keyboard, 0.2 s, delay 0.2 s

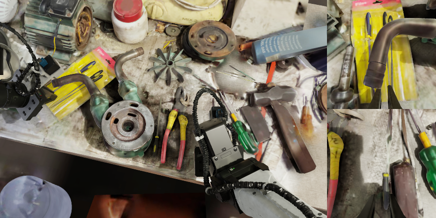R 116 789 211, 0 88 47, 100 -1 3, 21. L -275 770 348, 46 81 35, 59 1 -81, 10. Camera 806, 0 93 38, 100 0 0

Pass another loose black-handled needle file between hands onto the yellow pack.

L> x1
